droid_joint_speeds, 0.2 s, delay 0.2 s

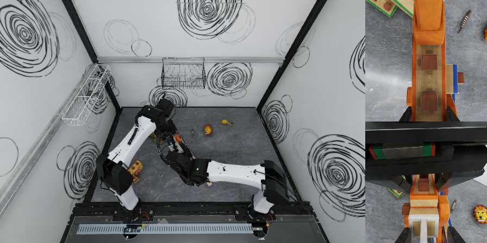R joints 72 99 76 -14 52 12, 261 90 228, 90 24 -37, 36 -88 30, 38. L joints -27 97 102 -76 5 -53, 321 122 229, 24 -23 -94, 38 -87 31, 32. Camera -126 65 886, 64 -1 -77, 0 -100 1

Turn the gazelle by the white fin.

[-0.01, -0.01, -0.01, 0.01, -0.01, -0.01, 0.59, 0.00, 0.00, 0.00, 0.00, 0.00, 0.00, 0.80]
